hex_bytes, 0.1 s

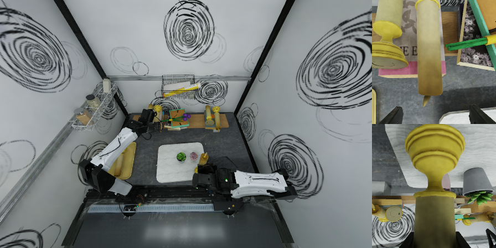R 97 677 237, -19 68 71, -98 -6 -20, 41. L -221 630 487, 0 78 63, 100 -1 2, 73. Camera 885, 0 78 63, 100 0 0

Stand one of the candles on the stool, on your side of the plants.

7FC8057FE800800800BA98008008007FF80080932F
